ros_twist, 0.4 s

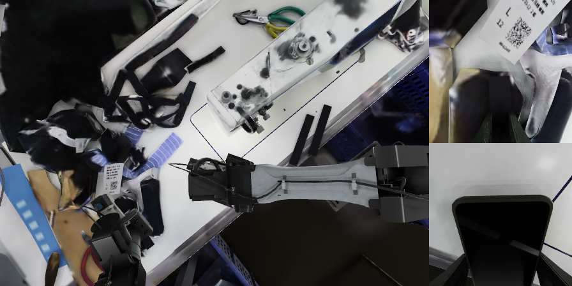R 198 -30 32, 3 2 -100, 52 -85 0, 74. L 288 236 35, 48 -3 -88, -7 -100 0, 19. Camera 236 -8 773, 9 -7 -99, -61 -80 0

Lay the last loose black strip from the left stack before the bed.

right_twist: {linear: {x: 0.000, y: -0.001, z: 0.001}, angular: {x: 0.00, y: 0.00, z: -0.01}}
right_gripper: {position: 0.055}
left_twist: {linear: {x: 0.005, y: 0.001, z: 0.009}, angular: {x: -0.01, y: -0.05, z: 0.00}}
left_gripper: {position: 0.013}
